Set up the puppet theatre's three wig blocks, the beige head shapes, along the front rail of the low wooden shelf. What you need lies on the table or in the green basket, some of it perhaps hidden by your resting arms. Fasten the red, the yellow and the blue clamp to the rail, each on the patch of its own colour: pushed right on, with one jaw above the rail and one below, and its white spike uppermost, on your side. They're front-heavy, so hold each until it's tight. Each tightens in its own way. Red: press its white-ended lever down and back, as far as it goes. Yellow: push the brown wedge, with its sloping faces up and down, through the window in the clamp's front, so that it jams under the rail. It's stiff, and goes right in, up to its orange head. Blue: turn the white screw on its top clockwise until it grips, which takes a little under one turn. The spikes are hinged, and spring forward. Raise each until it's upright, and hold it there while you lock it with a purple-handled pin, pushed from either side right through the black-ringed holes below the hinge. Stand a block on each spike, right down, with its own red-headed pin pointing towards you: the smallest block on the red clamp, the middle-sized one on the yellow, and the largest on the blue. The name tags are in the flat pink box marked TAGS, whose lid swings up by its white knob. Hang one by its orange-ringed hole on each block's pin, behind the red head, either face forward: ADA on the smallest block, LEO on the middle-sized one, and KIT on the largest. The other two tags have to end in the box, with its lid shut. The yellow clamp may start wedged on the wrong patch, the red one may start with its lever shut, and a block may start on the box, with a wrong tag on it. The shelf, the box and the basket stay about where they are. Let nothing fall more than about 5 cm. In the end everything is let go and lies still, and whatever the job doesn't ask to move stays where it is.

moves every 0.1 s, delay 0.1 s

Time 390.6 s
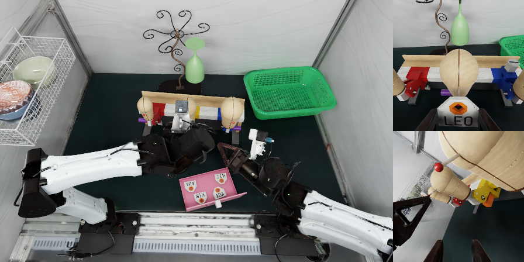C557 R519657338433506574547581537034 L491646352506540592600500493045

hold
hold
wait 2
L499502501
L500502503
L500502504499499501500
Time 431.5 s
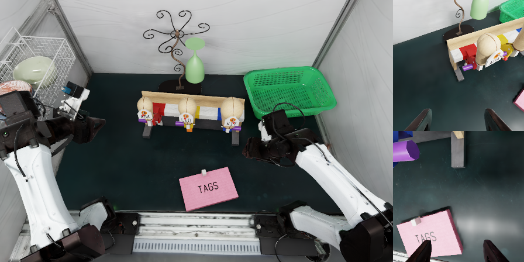C557 R549680344473589536594532491060 L426639349537560570588500453061

R520454545527506500500 L497523515500492510500
R511465529519502500500 L492509513502492507500
R504474517514500500500 L491500509503493505500
R500480510510499500500 L491493507504494503500
R499482507508499501500 L493494504503496502500
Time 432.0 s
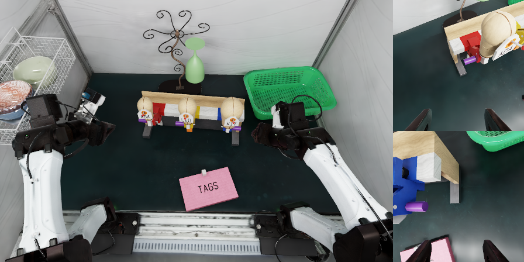C557 R556672355476580555594534491060 L428648352531566568589505454061

R499483506507500501500 L495495503503497502500
R499483506507500501500 L496495502503497502500
R499485505506500501500 L497495502502498502500
R500489504505500500500 L498497501
R500496502
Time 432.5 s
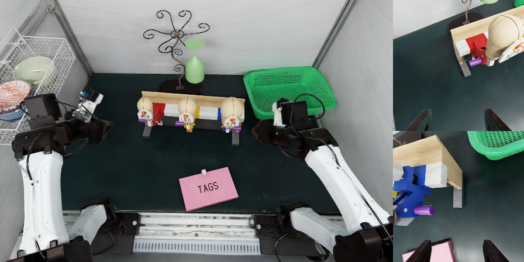C557 R556668357475577559593535493060 L426647353528565571590508457061

hold
hold
hold
hold
hold
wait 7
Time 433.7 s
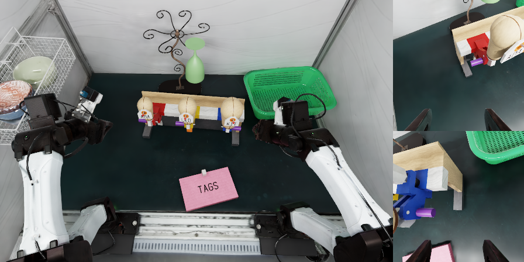C557 R556667357476576561594535493060 L426647353527565571590509458061

hold
hold
hold
hold
hold
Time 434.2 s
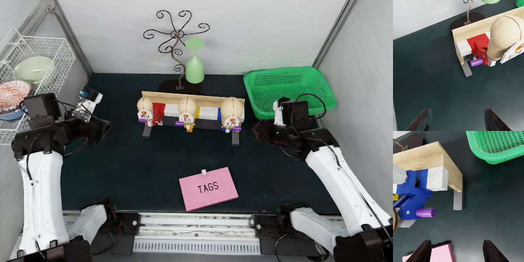C557 R556667357476576561594535493060 L426647353527565571590509458061

done
